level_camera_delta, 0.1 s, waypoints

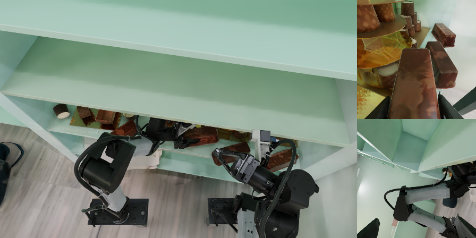R 114 539 193, -83 0 56, 19 94 29, 91. L 81 817 375, 94 32 13, 16 -5 -99, 56. Camera 917, 1 88 48, 100 -2 0

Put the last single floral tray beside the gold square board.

R501500501500500500501 L479525489503505498498
